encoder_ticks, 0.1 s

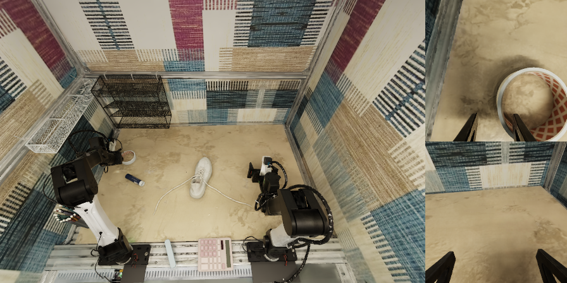R joints 0 88 12 63 1 3, 364 -309 99, 97 -3 -25, -4 -100 -5, 93. L joints 22 117 77 -19 8 11, 461 469 32, 52 6 -85, 15 -99 2, 41. Camera -113 -64 884, 63 -1 -78, -2 -100 -1
2050,3048,2183,2762,2064,2087,93,2303,3380,2923,1833,2143,2178,41

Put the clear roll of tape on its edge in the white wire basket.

2050,3048,2183,2762,2064,2087,93,2294,3400,2935,1867,2137,2172,40
